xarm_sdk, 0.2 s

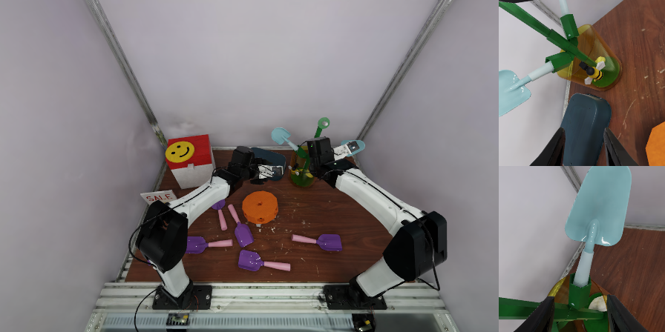R 459 -268 263, 72 -56 -41, -69 -49 -53, 49. L 425 -20 213, 51 -73 -45, -72 -7 -69, 42. Camera -49 63 800, 64 1 -77, 0 -100 -1
right.set_servo_cartesian([459.0, -267.6, 263.4, -128.1, -47.9, -97.8])
right.set_gripper_position(446)
left.set_servo_cartesian([425.3, -19.6, 213.4, -123.3, -34.4, -124.8])
left.set_gripper_position(382)

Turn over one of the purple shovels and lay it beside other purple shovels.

right.set_servo_cartesian([394.3, -255.8, 314.2, -137.7, -51.3, -84.6])
right.set_gripper_position(450)
left.set_servo_cartesian([358.1, 31.8, 226.6, -146.5, -48.7, -110.9])
left.set_gripper_position(375)
